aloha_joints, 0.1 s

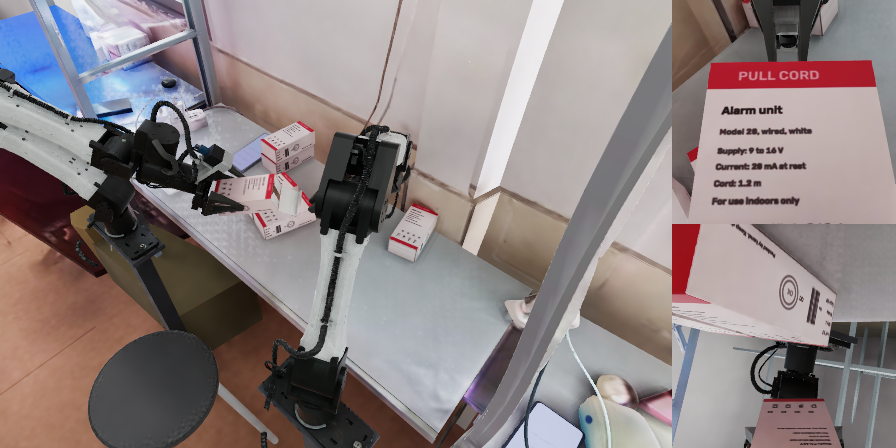R joints 23 125 95 -75 -57 60, 289 -37 105, -45 72 -52, -77 -61 -18, 18. L joints -56 45 16 5 -8 8, 187 78 139, 63 -66 -41, -77 -61 -19, 65. Camera -179 -510 750, 51 45 -73, 66 -75 0
[-0.976, 0.790, 0.280, 0.086, -0.147, 0.143, 0.69, 0.393, 2.184, 1.661, -1.308, -0.995, 1.046, 0.20]

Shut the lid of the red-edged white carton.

[-0.979, 0.790, 0.284, 0.091, -0.150, 0.140, 0.66, 0.414, 2.161, 1.616, -1.245, -0.985, 1.101, 0.20]
